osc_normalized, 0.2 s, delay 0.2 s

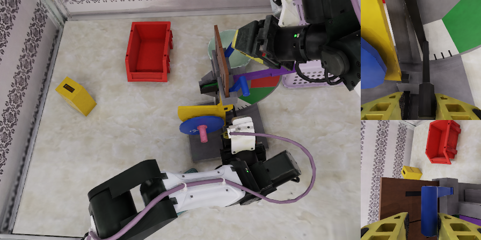R 386 -11 320, 35 77 -53, 13 -60 -79, 25. L 307 -7 71, 87 18 -46, 21 -98 3, 26. Camera -2 15 853, 40 14 -91, 6 -99 -13

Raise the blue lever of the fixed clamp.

[0.004, -0.050, -0.015, -0.121, -0.127, 0.147, 0.45, -0.060, -0.013, 0.041, -0.095, -0.018, 0.025, 0.44]
